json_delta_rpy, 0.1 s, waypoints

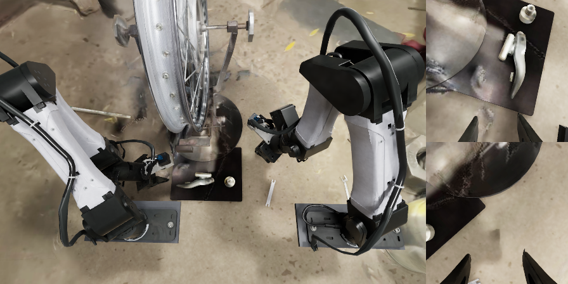R 259 -89 106, 29 33 -90, 75 -67 -1, 57. L 164 243 88, 13 -59 -80, -95 -30 7, 40. Camera -14 27 857, 36 7 -93, 2 -100 -6

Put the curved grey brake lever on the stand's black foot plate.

{"right": {"position": {"x": 0.1, "y": -0.6, "z": 0.7}, "rotation": {"roll": -0.5, "pitch": -0.1, "yaw": -0.9}, "grip": 0.63}, "left": {"position": {"x": 23.4, "y": 89.1, "z": 50.0}, "rotation": {"roll": 3.4, "pitch": -3.3, "yaw": 22.9}, "grip": 0.44}}
